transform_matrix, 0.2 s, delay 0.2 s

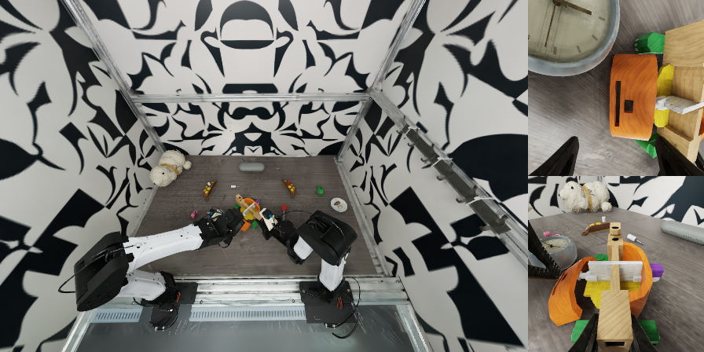R 284 -46 58, 67 69 -27, 72 -70 1, 26. L 246 66 61, 49 -18 -86, 62 -62 48, 69. Camera -54 -57 801, 63 -1 -78, -1 -100 1
right matrix: 0.183 0.718 0.672 0.284 0.196 -0.696 0.690 -0.046 0.963 0.005 -0.268 0.058; gripper: 0.026
left matrix: 0.619 0.618 0.485 0.246 0.763 -0.621 -0.182 0.066 0.189 0.483 -0.855 0.061; gripper: 0.069

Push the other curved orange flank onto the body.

right matrix: 0.183 0.717 0.673 0.284 0.196 -0.697 0.689 -0.046 0.963 0.006 -0.268 0.058; gripper: 0.000
left matrix: 0.602 0.544 0.584 0.253 0.773 -0.580 -0.256 0.054 0.200 0.606 -0.770 0.061; gripper: 0.071
